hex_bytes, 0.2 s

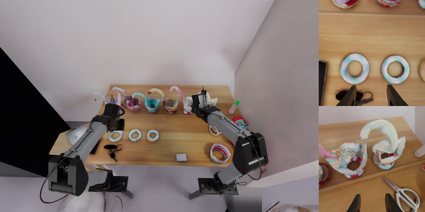R 278 682 547, 29 63 72, 95 -10 -30, 37. L -252 735 432, -1 89 45, 100 0 2, 46. Camera 881, 0 78 63, 100 -1 0

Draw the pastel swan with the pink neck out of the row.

7D968F9DB6DA9108AB9B18F46CF5BA8137FD806807
